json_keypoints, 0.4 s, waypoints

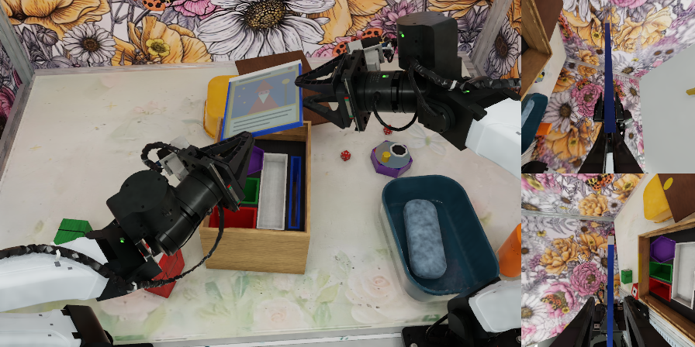R 296 -57 319, 43 84 -33, -10 -32 -94, 38. L 226 40 293, 75 -65 15, 10 33 94, 7. Camera -240 47 813, 61 -4 -79, -6 -100 0
{"right": {"points": [245.0, -158.2, 359.0, 299.0, -47.8, 346.8, 293.1, -66.5, 291.7]}, "left": {"points": [136.1, 117.0, 275.3, 227.5, 44.0, 305.7, 224.8, 35.1, 279.9]}}

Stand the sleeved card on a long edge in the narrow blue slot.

{"right": {"points": [251.4, -142.8, 352.4, 304.4, -31.8, 340.5, 298.7, -50.8, 284.7]}, "left": {"points": [136.0, 117.2, 275.8, 227.0, 43.0, 302.6, 225.1, 36.5, 283.7]}}
